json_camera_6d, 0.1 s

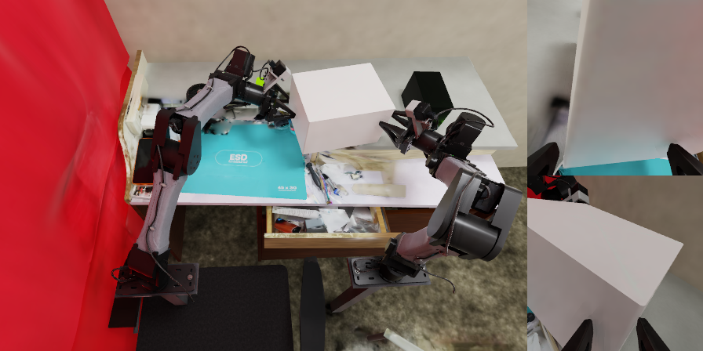R 337 -152 847, -71 -56 43, 66 -73 15, 38. L 77 -207 939, 93 25 26, 3 65 -76, 92. Camera 861, 1 -50 -86
{"right": {"position": [0.337, -0.152, 0.847], "rotation": [-0.228, -0.391, -0.892, 0.665, -0.732, 0.151], "gripper": 0.038}, "left": {"position": [0.077, -0.207, 0.939], "rotation": [0.362, -0.713, -0.600, 0.033, 0.654, -0.756], "gripper": 0.092}}

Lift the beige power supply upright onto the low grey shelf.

{"right": {"position": [0.339, -0.159, 0.849], "rotation": [-0.248, -0.496, -0.832, 0.672, -0.707, 0.220], "gripper": 0.037}, "left": {"position": [0.099, -0.237, 0.912], "rotation": [0.295, -0.663, -0.688, 0.110, 0.739, -0.664], "gripper": 0.091}}
